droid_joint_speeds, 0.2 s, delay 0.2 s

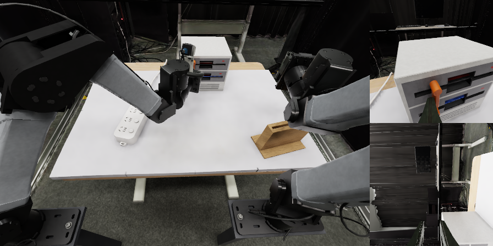R joints -18 80 21 59 -7 91, 378 -383 205, 98 -20 -1, -1 1 -100, 22. L joints -49 131 71 55 -29 -2, 451 -104 123, 94 -32 -8, -33 -95 -1, 0. Camera -70 -50 465, 63 -5 -78, -5 -100 2

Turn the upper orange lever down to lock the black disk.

[0.00, 0.00, 0.00, 0.00, 0.00, 0.00, 0.76, 0.07, -0.52, -0.41, -0.08, 0.03, 0.01, 1.00]
